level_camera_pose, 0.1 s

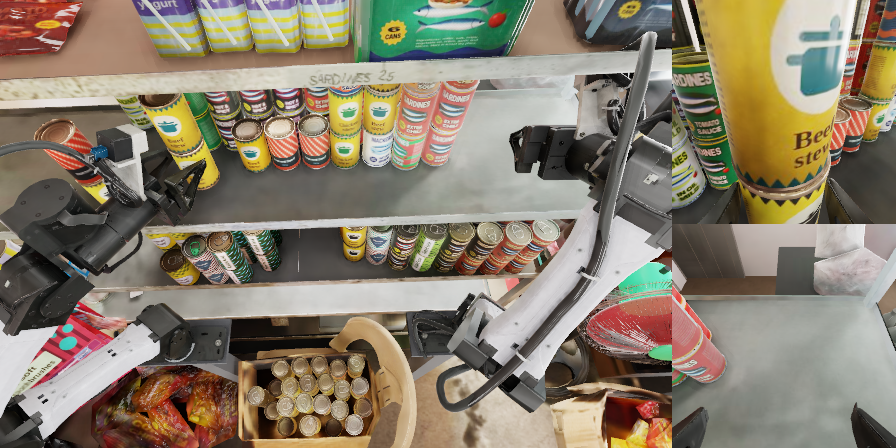R 299 410 365, -4 55 83, 100 3 3, 92. L -240 434 353, 51 8 86, 86 0 -51, 53. Camera 839, -2 88 48, 100 2 0
R575603341496555583600503503092 L440608338551508586586500449053

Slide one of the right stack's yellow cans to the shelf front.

L435612336546505589589500454012
